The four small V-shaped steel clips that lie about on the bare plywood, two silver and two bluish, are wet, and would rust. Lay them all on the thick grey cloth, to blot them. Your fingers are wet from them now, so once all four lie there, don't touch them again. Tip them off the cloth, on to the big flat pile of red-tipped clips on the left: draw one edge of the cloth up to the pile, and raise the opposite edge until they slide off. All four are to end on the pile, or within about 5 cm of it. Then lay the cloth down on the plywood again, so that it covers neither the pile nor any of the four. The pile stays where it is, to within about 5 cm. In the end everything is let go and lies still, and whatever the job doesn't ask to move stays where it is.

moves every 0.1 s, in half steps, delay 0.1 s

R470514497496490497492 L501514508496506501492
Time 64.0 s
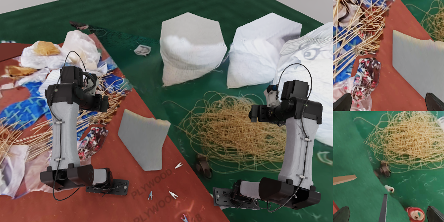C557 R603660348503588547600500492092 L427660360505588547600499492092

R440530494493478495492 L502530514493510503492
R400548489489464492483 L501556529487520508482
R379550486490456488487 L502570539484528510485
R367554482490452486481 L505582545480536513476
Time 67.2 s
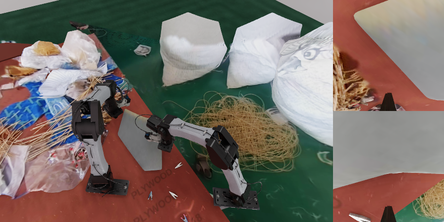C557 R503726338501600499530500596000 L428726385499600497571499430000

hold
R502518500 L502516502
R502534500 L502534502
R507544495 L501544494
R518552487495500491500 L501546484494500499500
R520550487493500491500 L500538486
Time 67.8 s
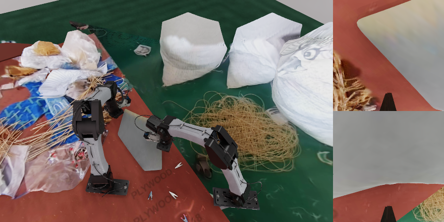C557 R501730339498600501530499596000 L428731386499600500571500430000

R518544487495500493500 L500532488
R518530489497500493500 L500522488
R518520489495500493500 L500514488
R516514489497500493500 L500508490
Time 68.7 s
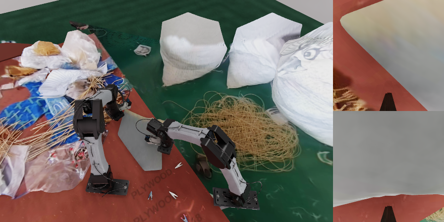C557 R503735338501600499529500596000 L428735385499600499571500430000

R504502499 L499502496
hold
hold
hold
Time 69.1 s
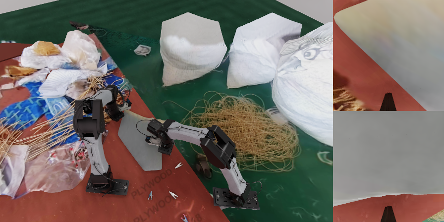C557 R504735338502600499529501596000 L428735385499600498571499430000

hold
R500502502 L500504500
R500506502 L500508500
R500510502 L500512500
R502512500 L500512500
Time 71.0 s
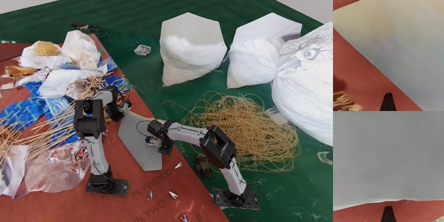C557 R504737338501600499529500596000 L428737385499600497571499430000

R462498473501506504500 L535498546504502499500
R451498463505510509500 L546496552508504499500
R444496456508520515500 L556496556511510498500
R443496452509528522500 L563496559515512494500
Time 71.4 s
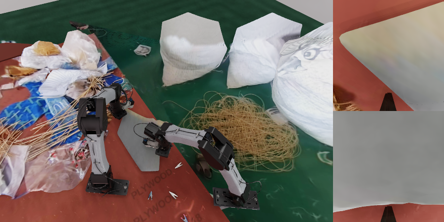C557 R498737334499600503531498595000 L432737391497600500569502427000

R436496449505534529500 L575496559517516493500
R432496444503536533500 L586496555517520493500
R428496445498538534500 L595496548518522491500
R428496447494540536500 L599496541516524490500
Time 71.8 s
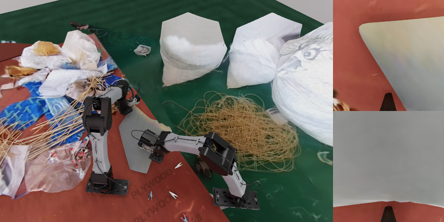C557 R487736329483598512544497590000 L442737401497599512562511422000

R427496451492540535500 L599496529516524490500
R428496456490540535500 L600496519514526488500
R434496460486538532500 L596496506514524488500
R435496463485536530500 L586498494512522490500
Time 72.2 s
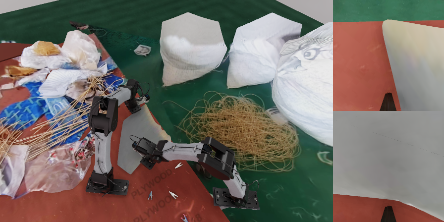C557 R474736323464592515557509582000 L456737406501597522552519417000

R440500470485532528500 L572498482510518491500
R500500500500500500500 L500500500500500500500
R500500500500500500500 L500500500500500500500
R498496502 L495498503
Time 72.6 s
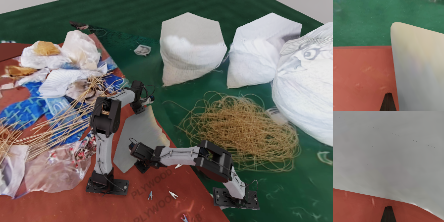C557 R468736320457589515560516578000 L459737406501597526549522416000

R498496502
R499496504
R499496504
R499496504
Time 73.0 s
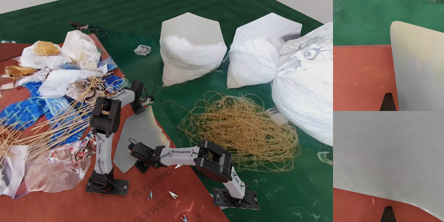C557 R468736320457589515560516578000 L459737406501597526549522416000

R499496504
R499496504
R500496502
R500496502
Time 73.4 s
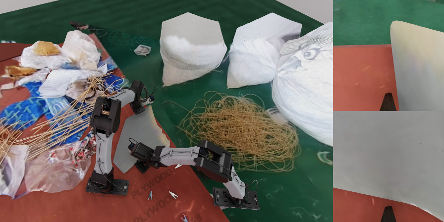C557 R468736320457589515560516578000 L459737406502597525549521416000

R500496502
R498496502
hold
R500496502
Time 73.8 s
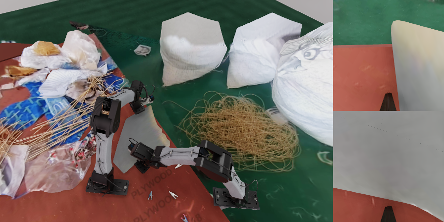C557 R468736320457589515561516578000 L459737406502597525550521416000

R498496500
hold
R498496500
R500496502
R503466496 L505470497
R508434491498500498500 L508442491
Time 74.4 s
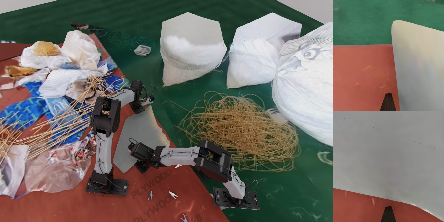C557 R468736320457589515561516578000 L459737405502597524550520415000

R528394468499502496500 L523402471502500498500
R532354453499502504500 L540368454507500497500
R543352424500506502514 L564358432510496491514
R563380401497508493513 L590368414514496488509
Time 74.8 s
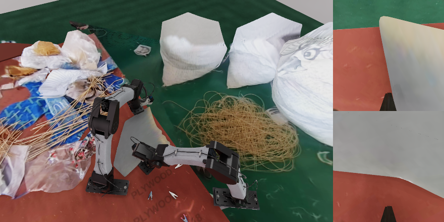C557 R477722312465593511563514576004 L460726397500599517550514415003

R584434386494512485517 L596412386508494489512
R600474385493514481508 L588458361497492491505
R609490384493516479513 L583484354493490493510
R608488386495516481510 L579486353493490493507
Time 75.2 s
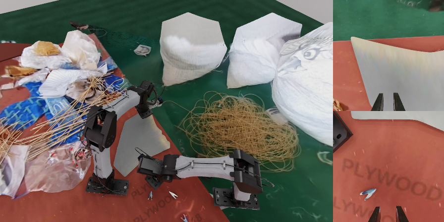C557 R493716291478597506566510574025 L477717379505598518549513414018

R606482388495518483514 L579480355495488491510
R606484388495518483509 L577478355497486491507
R606496390493520481516 L577480355497486491511
R606508388492522476513 L573484354495486491508
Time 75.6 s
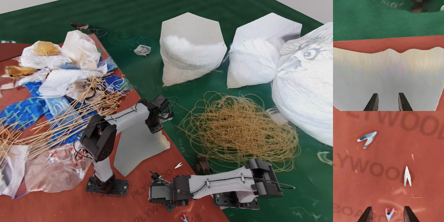C557 R510715270490599503570505572044 L492716356507599514550509414031

R593534404493520481506 L569488357495484491511
R579552418494518489500 L566488359495482491508
R553554450495514495500 L564500361493482491512
R531544471496512497500 L564510363493482491509
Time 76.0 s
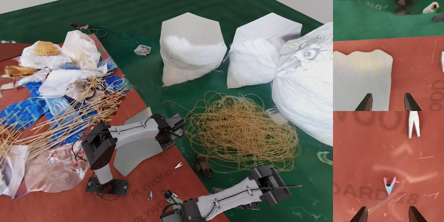C557 R524724256500600501574499568050 L506716333510599511551504414046

R514522488498508500500 L550534385495484493500
R511510494 L542554408497484495500
R509504495 L514566440496486501500
R507502495 L496564461497488504500
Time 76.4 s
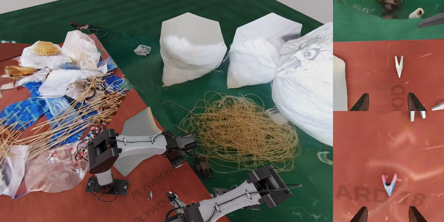C557 R525727255500600501577500564050 L516722318514599509554500416050

R507500495 L490536478500492502500
R507500495 L489518484
R505500497 L490508486
L490508488
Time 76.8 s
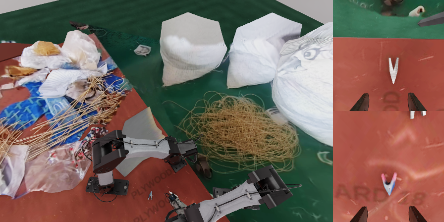C557 R525727255500600500576499565050 L516726317513599508557499418050

L490508488
L490508488
L491502490
L497496495
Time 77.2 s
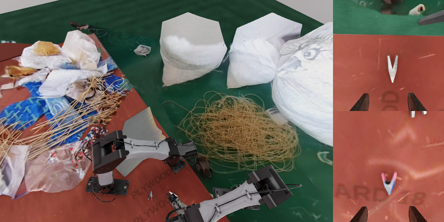C557 R525727255500600500576499565050 L515728315512599508557500418050

L500494500
L502492502
L502492502
L502492500
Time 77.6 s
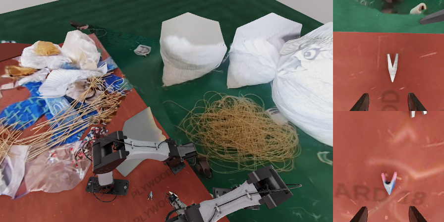C557 R525727255500600500576499565050 L514728315511599509557501418050

L502492500
L502494500
hold
hold
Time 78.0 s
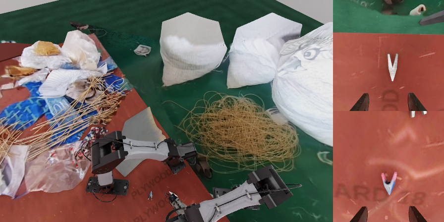C557 R525727255500600500576499565050 L515727315513599509557500418050

hold
L513512506500500500494
L527526511500498500494
L532540514500498502491
L534552516499498506494
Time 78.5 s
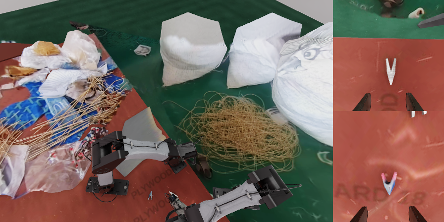C557 R525727255500600500576499565050 L517729316514599510557500418042

L530546515
L526536514
L518522511
L512516510
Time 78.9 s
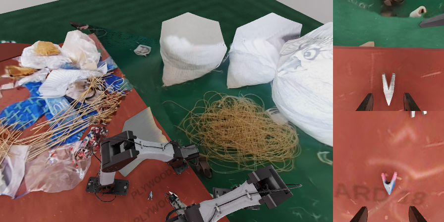C557 R525727255500600500576499565050 L519735316513599510557500418040

L509512510
L509512510
L509512508
L509512508
L509508508
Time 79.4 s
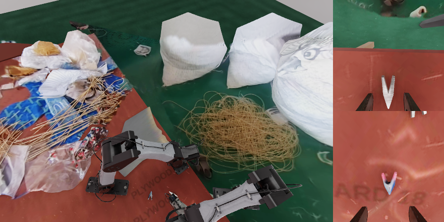C557 R525727255500600500576500565050 L519736317512599509557501418040

L509500508
L508498503
L504498501
L502500500
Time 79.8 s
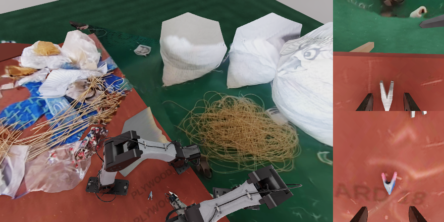C557 R525727255500600500576500565050 L520736317512599509557501418040

hold
L500504500
L498504500
L498504500
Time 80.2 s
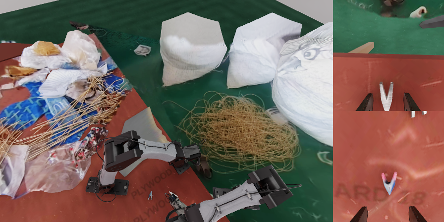C557 R525727255500600500576500565050 L521737317513599509557501418040

hold
hold
L498504500
L498504500
L496504499
hold
hold
L496502499
L496502499
L496502499
L496502499
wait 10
R493524507500500500494 L498500500500500500479
R486550514500500500494 L498498500500500500479
R489562516 L498500500500500500480
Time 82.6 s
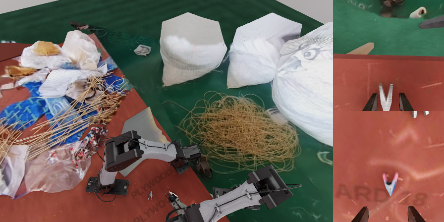C557 R524728254497600499576503565045 L521737317513599510558501418019

R499568518503500492500 L498500500500500500489
R504548515503500492500 L498500500500500500486
R504530513501500492500 L498498500500500500487
R502518511 L494466501498500500487
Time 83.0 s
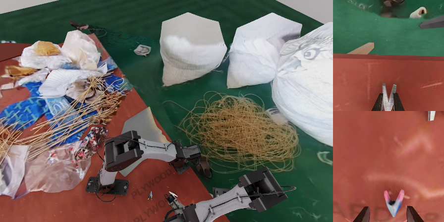C557 R524735255498600500576501565045 L521737317513599510558501418013

R500516510 L487434504498498502490
R501516508 L465392516
R501516508 L464354533500496488490
R501512506 L443358551501492484490
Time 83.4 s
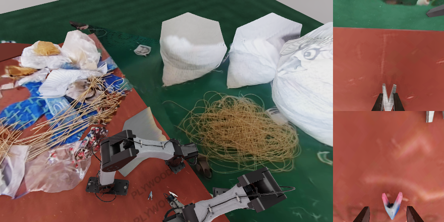C557 R524736256500600500576500565045 L510728318502600507560504420013

R499506504 L419386559496488485490
L390434561493488493490
L369470553490492498490
L361490546489496502490
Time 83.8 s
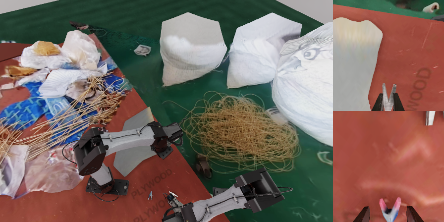C557 R524737256501600500576499565045 L491715330504600507570502428013

L363490546489498502490
L379490543492500501490
L392494539492500501490
L416504529492504499490
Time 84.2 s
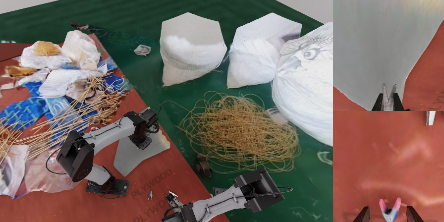C557 R524737256501600500576499565045 L467716339499600502576502435013

L431508523494506497490
L444520517497510495490
L453528516499510494490
L471534513501510494490
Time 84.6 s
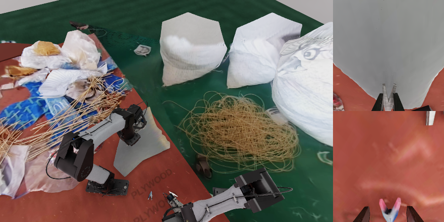C557 R524737256501600500576499565045 L454721342497600498578501437013

L486536510499508494490
L499524506499508496490
L504512503497506495490
L508500503499504496520
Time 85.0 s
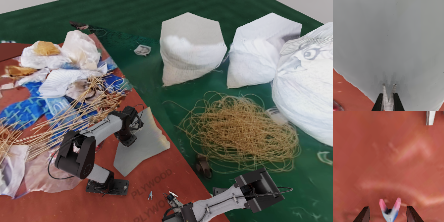C557 R524737256501600500576499565045 L451725343497600498576501435013

L507498505499502494520
L509498506501502494515
L510498504
L510500504
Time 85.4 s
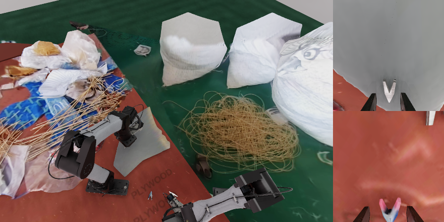C557 R524737256501600500576499565045 L451725343497600499575501434032

L508498501
L506498501
L504498501
hold
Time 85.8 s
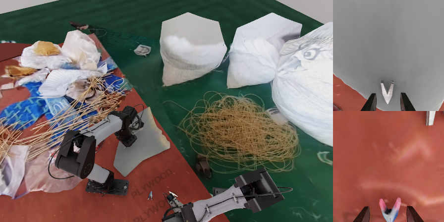C557 R524737256501600500576499565045 L452725343499600498575499434032

hold
hold
R500500500500500502480 L491470503
R500500500500500500480 L483442505
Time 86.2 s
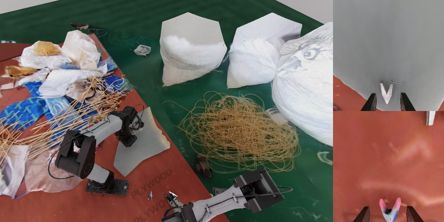C557 R523737256500600500576500565034 L452725343499600497575499434032

R502500500502500500478 L443424515504476501500
R504500501502500500487 L410414530514452500500
R504500501502500500481 L374432527516430503500
R504500501502500500482 L356450523515422507500
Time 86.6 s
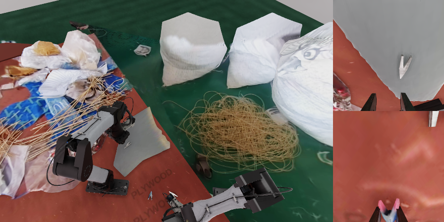C557 R523737256500600500576500565019 L438716344500600497588498453032

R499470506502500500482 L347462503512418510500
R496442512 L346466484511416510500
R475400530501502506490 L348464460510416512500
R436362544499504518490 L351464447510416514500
